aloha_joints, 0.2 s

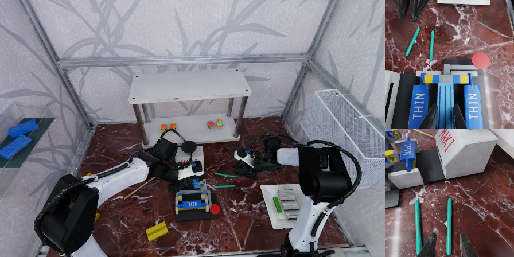R joints -5 109 58 -23 -55 -72, 359 -194 63, 20 81 -55, 97 -25 -2, 25. L joints -34 96 64 -29 33 44, 263 8 126, 0 -68 -73, -100 -2 2, 17. Camera -116 22 828, 70 -4 -72, -6 -100 0
[-0.587, 1.681, 1.123, -0.514, 0.584, 0.771, 0.19, -0.085, 1.907, 1.014, -0.406, -0.967, -1.254, 0.28]

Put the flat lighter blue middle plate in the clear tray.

[-0.498, 1.517, 1.125, -0.648, 0.543, 0.760, 0.02, -0.085, 1.907, 1.014, -0.406, -0.967, -1.254, 0.30]
